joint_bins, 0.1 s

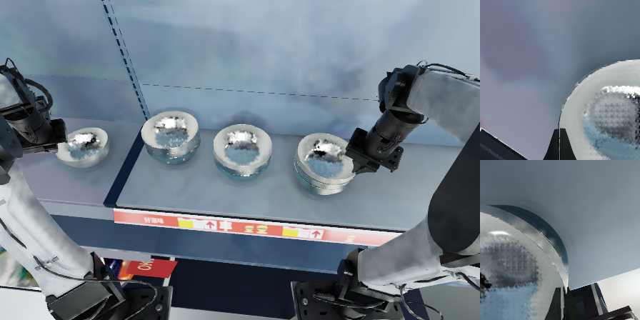R joints -17 84 63 -64 -3 18, 255 -300 120, 10 2 -99, -58 -81 -8, 4. L joints 31 114 83 -38 -4 11, 380 477 73, 27 24 -93, 38 -92 -13, 3. Camera -79 -1 575, 63 -4 -78, -4 -100 2

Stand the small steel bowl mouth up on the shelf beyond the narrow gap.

128 129 127 129 128 128 84 128 128 128 128 128 129 78
